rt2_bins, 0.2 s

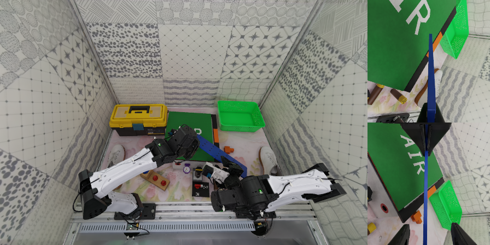R 131 -92 292, 90 18 -41, 44 -43 79, 49. L 233 0 278, 54 -56 -63, 45 -44 78, 5. Camera -132 80 886, 63 -2 -77, -1 -100 2

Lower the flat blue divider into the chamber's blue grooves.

0 128 128 128 128 128 128 116 128 128 128 128 128 128 255
